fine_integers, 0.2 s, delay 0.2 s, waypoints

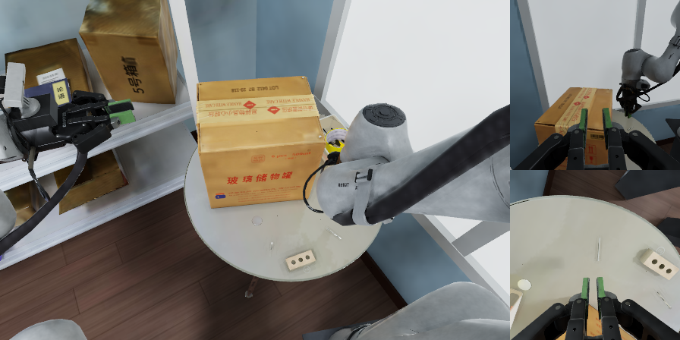R 327 -274 100, -2 0 -100, -71 71 1, 14. L 453 154 399, 13 -99 0, -99 -13 0, 24. Camera 8 2 838, 54 -11 -84, -18 -98 1
32729,-27433,9977,11940,-28903,-148,1402,45276,15407,39852,13090,-11427,13053,2399

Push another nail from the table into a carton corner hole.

31818,-26839,7272,11194,-29313,2,1403,45240,15431,39909,13111,-11451,13133,2360
